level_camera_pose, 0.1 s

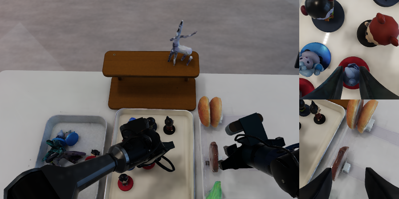R 181 678 279, -21 82 52, 93 1 36, 38. L -46 815 311, -8 97 24, 94 0 33, 18. Camera 866, -4 85 53, 100 4 0
R545669320479582552593501536038 L488704328492597524594500533018

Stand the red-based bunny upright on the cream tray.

R545669320479583552593501536039 L488705328492597524594500533033
